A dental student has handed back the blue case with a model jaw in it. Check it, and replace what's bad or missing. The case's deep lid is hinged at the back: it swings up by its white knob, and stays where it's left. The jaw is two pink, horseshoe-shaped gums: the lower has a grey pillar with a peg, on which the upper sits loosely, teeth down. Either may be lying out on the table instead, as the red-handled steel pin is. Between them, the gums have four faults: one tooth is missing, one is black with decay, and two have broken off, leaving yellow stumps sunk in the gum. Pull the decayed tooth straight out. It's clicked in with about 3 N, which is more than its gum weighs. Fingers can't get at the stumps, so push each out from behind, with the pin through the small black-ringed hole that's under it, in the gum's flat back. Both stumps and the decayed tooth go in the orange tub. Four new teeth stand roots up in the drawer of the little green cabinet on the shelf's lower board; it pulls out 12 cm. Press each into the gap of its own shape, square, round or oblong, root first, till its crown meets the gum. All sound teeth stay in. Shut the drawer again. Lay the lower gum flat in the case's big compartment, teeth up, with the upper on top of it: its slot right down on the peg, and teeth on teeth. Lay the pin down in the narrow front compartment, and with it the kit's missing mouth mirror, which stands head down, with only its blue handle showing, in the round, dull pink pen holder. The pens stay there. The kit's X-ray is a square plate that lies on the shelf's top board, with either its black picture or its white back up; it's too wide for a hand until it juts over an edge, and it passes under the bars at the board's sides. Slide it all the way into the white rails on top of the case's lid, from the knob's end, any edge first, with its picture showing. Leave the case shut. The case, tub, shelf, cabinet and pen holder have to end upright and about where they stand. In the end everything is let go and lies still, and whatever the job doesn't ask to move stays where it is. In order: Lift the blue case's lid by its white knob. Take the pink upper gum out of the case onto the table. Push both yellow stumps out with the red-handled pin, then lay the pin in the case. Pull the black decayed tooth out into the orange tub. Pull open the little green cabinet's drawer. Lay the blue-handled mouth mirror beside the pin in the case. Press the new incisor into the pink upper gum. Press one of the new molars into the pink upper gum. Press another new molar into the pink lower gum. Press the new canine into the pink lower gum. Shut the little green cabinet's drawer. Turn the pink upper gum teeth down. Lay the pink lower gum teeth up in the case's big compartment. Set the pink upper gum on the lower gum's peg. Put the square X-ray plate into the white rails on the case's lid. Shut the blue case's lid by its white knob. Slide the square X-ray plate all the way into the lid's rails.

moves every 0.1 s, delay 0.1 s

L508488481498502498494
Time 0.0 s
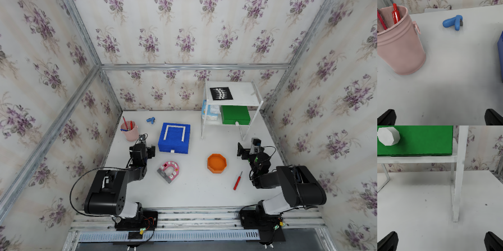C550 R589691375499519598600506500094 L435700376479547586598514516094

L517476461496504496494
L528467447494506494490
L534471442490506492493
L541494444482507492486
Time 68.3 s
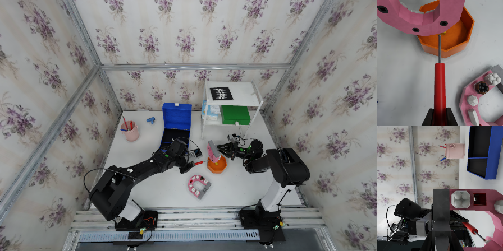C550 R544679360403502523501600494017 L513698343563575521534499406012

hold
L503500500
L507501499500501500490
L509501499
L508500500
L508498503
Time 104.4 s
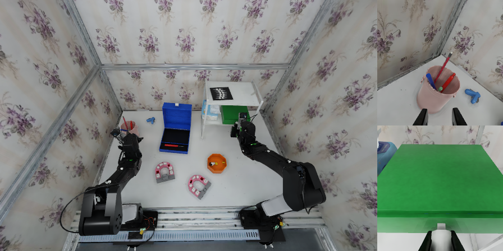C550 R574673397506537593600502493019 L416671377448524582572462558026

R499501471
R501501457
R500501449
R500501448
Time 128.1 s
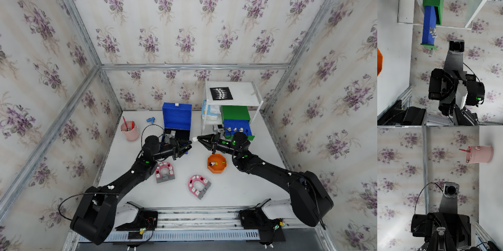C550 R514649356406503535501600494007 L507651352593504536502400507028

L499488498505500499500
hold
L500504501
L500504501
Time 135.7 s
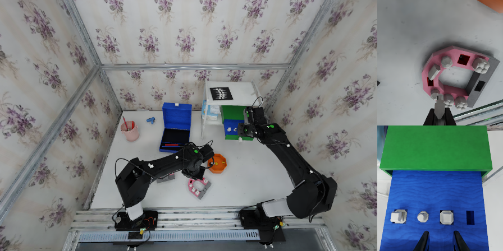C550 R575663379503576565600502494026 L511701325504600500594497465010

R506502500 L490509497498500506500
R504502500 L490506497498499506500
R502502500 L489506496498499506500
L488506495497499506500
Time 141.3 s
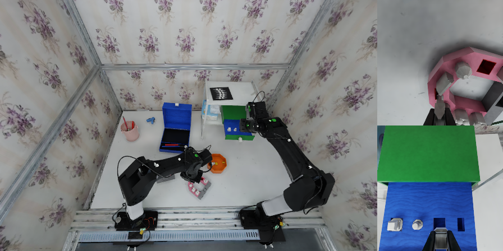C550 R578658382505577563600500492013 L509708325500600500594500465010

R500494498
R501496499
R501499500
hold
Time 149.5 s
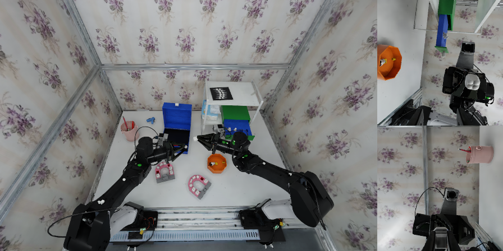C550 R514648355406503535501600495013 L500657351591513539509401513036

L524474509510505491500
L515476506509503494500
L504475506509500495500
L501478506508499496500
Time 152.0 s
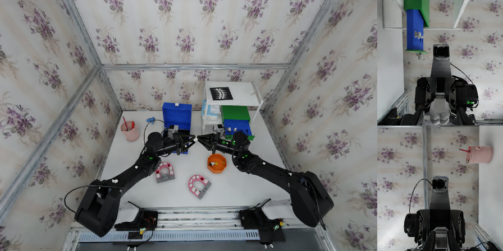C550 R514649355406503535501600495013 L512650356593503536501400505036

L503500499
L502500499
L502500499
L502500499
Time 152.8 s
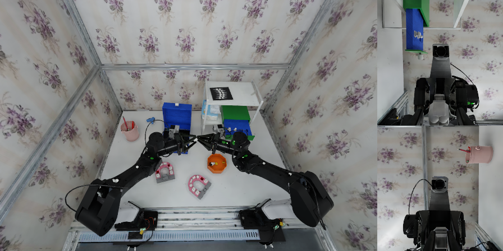C550 R514649356406503535501600495013 L513650356593502536501400505033

L500500500501500500491
L500501500500500501491
L500501500500500501491
L500501500500500501491
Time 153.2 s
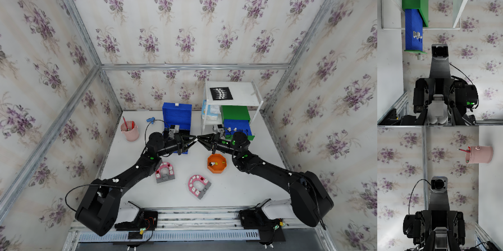C550 R514649356406503535501600495013 L513650356593503536501400505022

L500500500501500500491
L500499500501500500491
L500499500501500500491
L500499500501500500495
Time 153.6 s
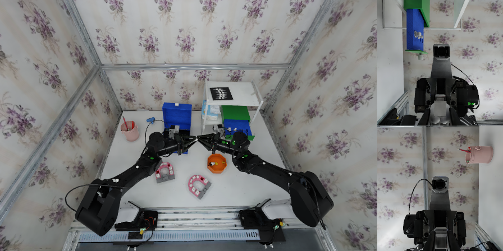C550 R514649356406503535501600495013 L513650356593503536501400505019

L500499500501500500495
L500499500501500500495
L500499500501500500506
hold
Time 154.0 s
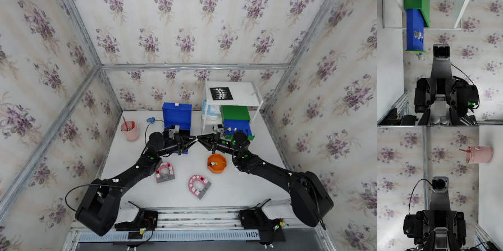C550 R514649356406503535501600495013 L513650356593503536501400505019

hold
R500500500500500500518
R500500500500500500518
R500500500500500500512
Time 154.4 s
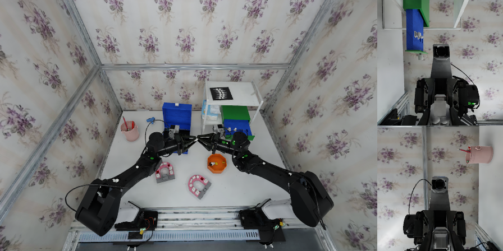C550 R514649356406503535501600495030 L513650356593503536501400503019

hold
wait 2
R514499496500501499500
R528498492500502498500
R537490498503509491500 L492503494501500503500
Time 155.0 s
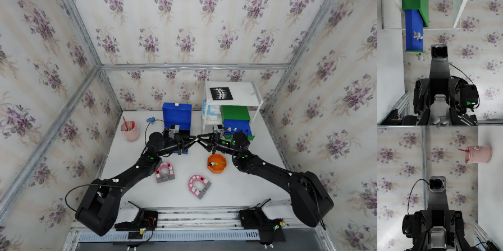C550 R516650355407505536503600493030 L513650356593503536501400503019

R540478507507515485500 L484505488503500505500
R536478514508518477500 L481516476511501518500
R537481522508522471500 L480529466518502529500
R539494525506523466500 L486543462522506539500
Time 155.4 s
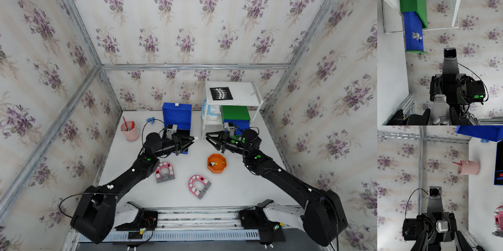C550 R526642357414515549518598501030 L509647351593507537511401491019

R542504526505523462500 L490555465522508545500
R544511524503520458500 L494560470521512547500
R545513524502518456500 L494555472522515548500
R546518523501515454500 L493550474524519546500
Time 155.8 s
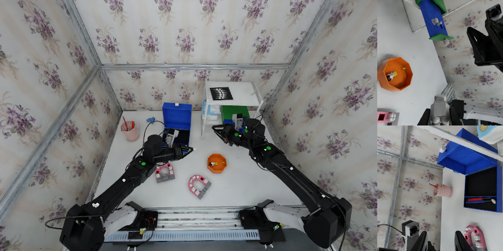C550 R535640365435538566551586500030 L509658342588534534546418465019

R547522521500513453500 L494547475524523546500
R547524519499510452495 L495547478522526545500
R547523519498508452495 L495547480521529544500
R546522517497505453500 L495545481520532543500
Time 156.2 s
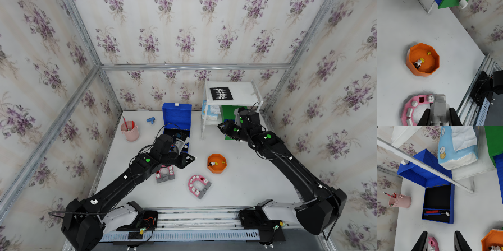C550 R546649373467564569586551494026 L512669335574563525559458431019

R544522515496503455500 L495542482519534541500
R542521513496502459500 L496539484517537540500
R539520512496501462500 L496536485516539538500
R531520512497501472500 L497535487514541537500
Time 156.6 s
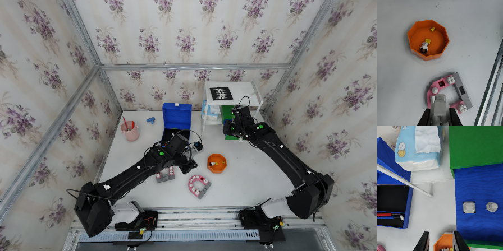C550 R554658376492575565598517493026 L515677332557580517542489410019

R524520513499501480500 L497534486512543536500
R517511510501502489500 L497532488510544535500
R513504507502502494500 L496531488508544534500
R510499506502503497500 L495528489505542532500
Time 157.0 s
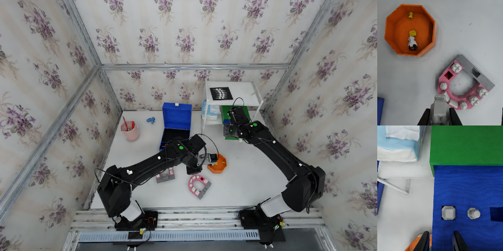C550 R558664378502577563600502495026 L521685331536593510500510401019

R508496506502503498500 L493526489503540530500
R508497505502503498500 L492524491500537528500
R507497505502503499500 L492523491499536527500
R506497504502503499500 L490525491497530524500
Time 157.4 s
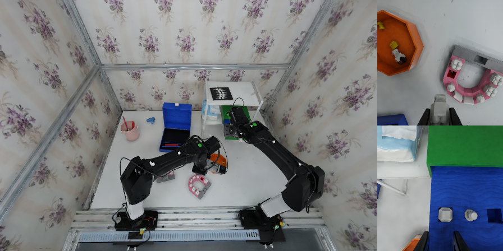C550 R559664379504577564600500494026 L525691332517598507461513409019

R503497503 L487528489497525521500
R501498501 L481533489496516517500
L480536490495509513500
L481528491495505510500
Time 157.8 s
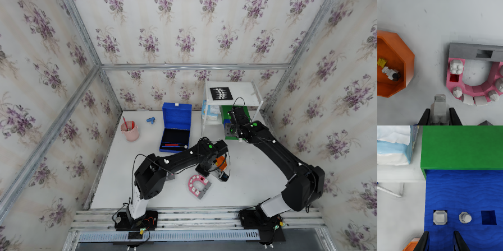C550 R560664380506576564600499492026 L526699332507600506442509419019

L483522490495502509500
L485514490495501507500
L484512490495501507500
L483512489494500508500
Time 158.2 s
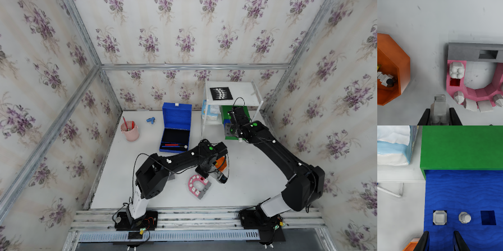C550 R560664380506576565600499492026 L527701332507600507440510420019

L482511488494500508500
L484509489495500507500
L487507491496500506500
L492504494497500504500
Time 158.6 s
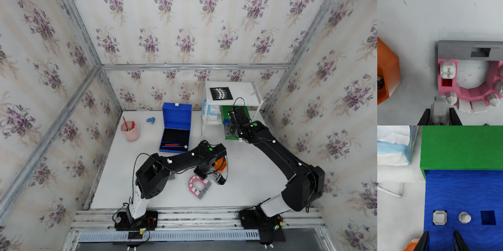C550 R560664380506576565600499492026 L523703330501600503440503420019

L497501498
hold
hold
L502498500
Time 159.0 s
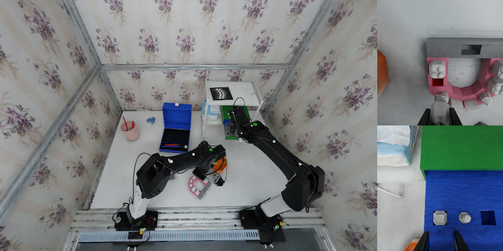C550 R560664380506576565600499492026 L522704329499600501440500420019

L503498501
L503498501
L502498501
L503498501
L503498501
L503498501
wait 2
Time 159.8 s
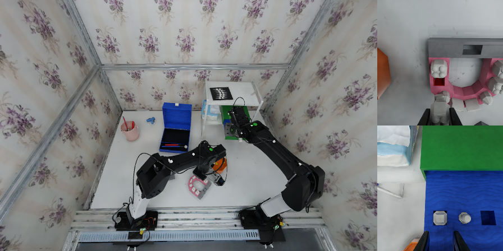C550 R560663380506576565600499492026 L522704329499600502440501420019

hold
R500505506 L503505499499501499500
R499511511 L505510499498502499500
R499514514 L504513499
R500515514 L503515500
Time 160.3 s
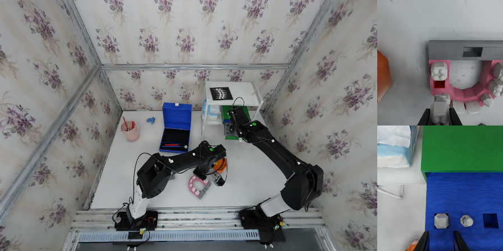C550 R560665382506576565600499491026 L523705329500600500439500421019

R500513511 L501511500
R500512508 L499509499
R500510504 L498508498
R500509501 L498507498
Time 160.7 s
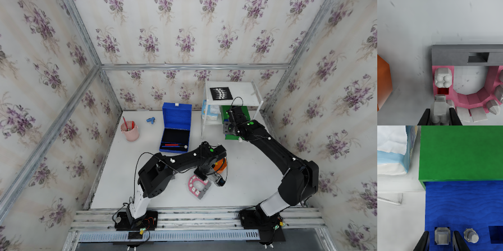C550 R560666385506575566599500490026 L524706329501600501439501421019

R500509499498498500500 L497507497
R500510499498498499500 L497505498
R501510498497498499500 L498503499
R501510498497498499500
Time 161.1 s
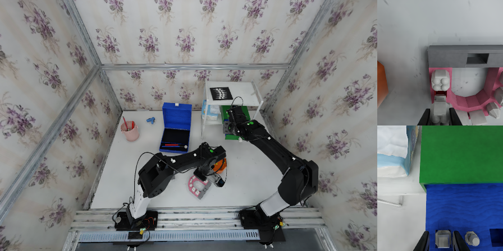C550 R560666386506574566600501490026 L523708329500600500439500421019

R501510498497498499500
R500509498
R500505499499499500495
R500501499500499500495
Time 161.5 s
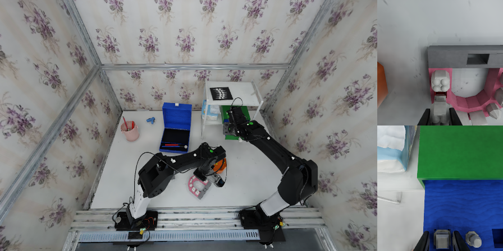C550 R560669385505576564600500492024 L523708329501600500439500421019

R500499500500500500491
R500498500500500500491
R500498500501500500492
R500498500500500500494
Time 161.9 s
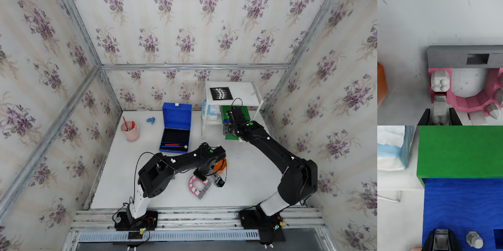C550 R560669385505576564600500492013 L523708329501600500439500421019

R499498500500500500494
R499498500500500500495
R499498500500500500495
R500495500500500500506
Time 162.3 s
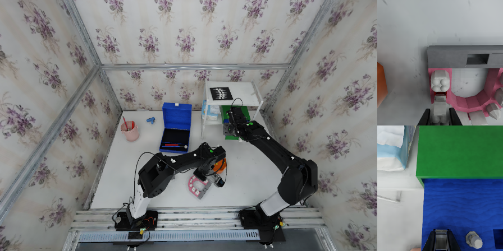C550 R560669385505576564600500492013 L523708329501600500439500421019

R500491500
R500488500
R499486501
R499484498
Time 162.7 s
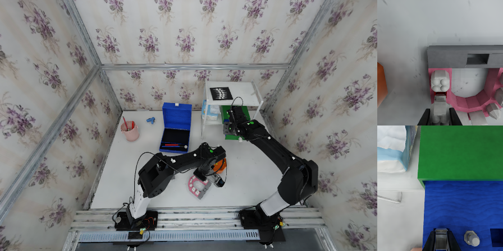C550 R560667385505576565600500492013 L523708329501600500439500421019

R500483496
R500487496
R501488495
R501488494
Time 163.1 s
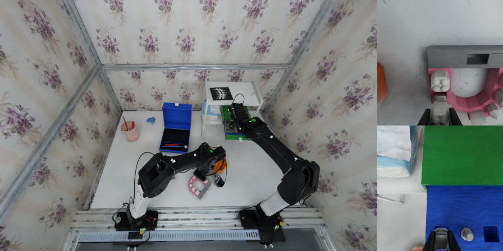C550 R560663385505576565600500492013 L523708329501600500439500421019

R501487494
R500487495
R500488495
R500487494
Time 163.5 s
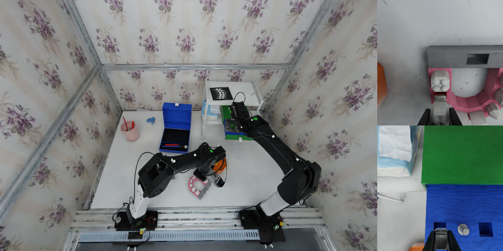C550 R561660384506577564600499492013 L523708329501600500439500421019

R499486494
R499488495
R499490496
R500493497
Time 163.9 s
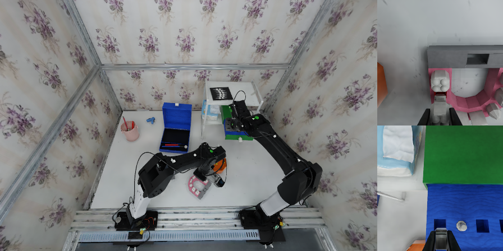C550 R560658383505577564600499493013 L523708329501600500439500421019

R500494497
R499494498
R499493498
R500493499
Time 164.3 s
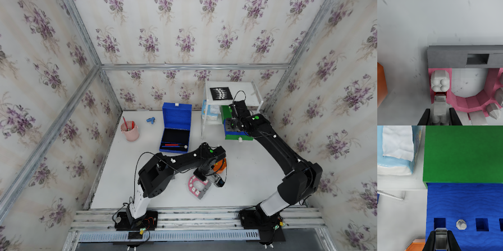C550 R560658383505577563600499493013 L523708329501600500439500421019

R501494499
R502496499
R502497499
R501497499
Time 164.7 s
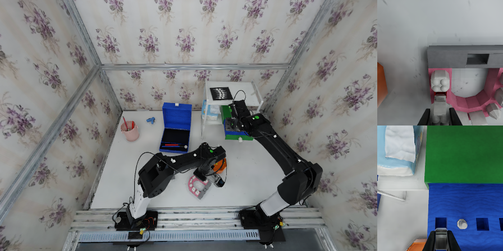C550 R560657383505577564600499492013 L523708329501600500439500421019

R501497499
R500498499
hold
hold
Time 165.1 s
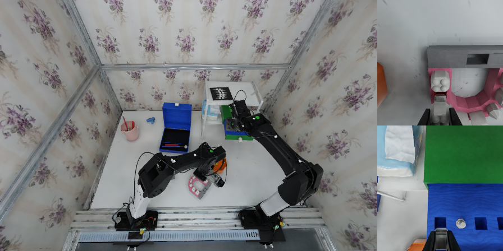C550 R560656382506576564600499492013 L523708329500600500439500421019

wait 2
L500501500
hold
L500503500500500501500
L501505500
L501507501499499501500
L501509501
L501511501
L501511501
L502512501501500499500
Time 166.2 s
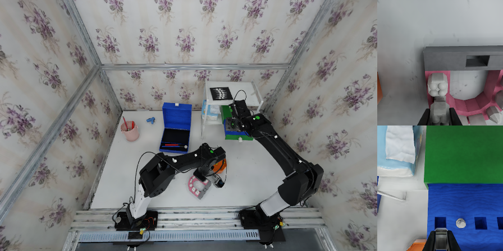C550 R560656382506576564600499492013 L523710329499600499439499421019

L502513500
L501514500
L502514502
L502512502
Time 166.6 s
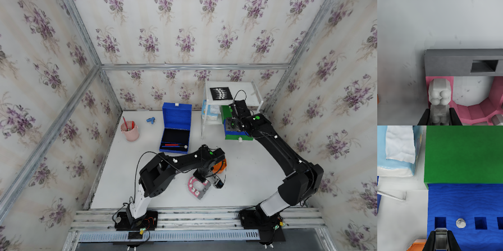C550 R560656382506576564600499492013 L523713328500600499439500421019

L502509502
L502507502
L501507502
L502507502
L502503501
L502500501
L501496502
L502493502
L501493502
L502493501
L502493501
L502493502
L502493502
L501493502
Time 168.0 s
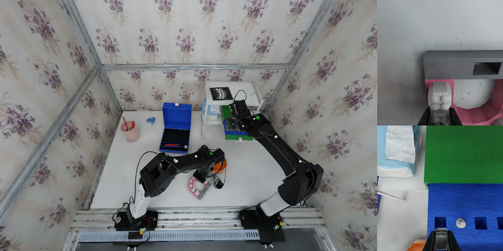C550 R560656382506576564600499492013 L523713328499600499439499421019

L502494502
L501495502
L502496501
L502498501
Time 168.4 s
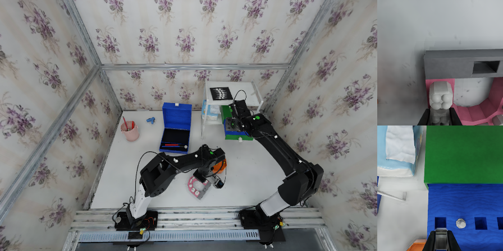C550 R560656382506576564600500492013 L523712328499600499439498421019

L502498501
L502498502
L502498502
L501498501
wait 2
